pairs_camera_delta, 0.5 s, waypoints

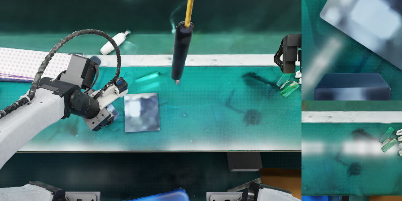R 295 -82 481, 1 -7 100, 100 -2 -1, 93. L -134 39 724, 26 23 94, 60 73 -34, 54. Camera 720, -1 -40 -92

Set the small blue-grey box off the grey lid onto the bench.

L: position x=-27 y=+14 z=+3 rotation rx=+1.2 ry=+2.1 rz=+2.5 grip=-41
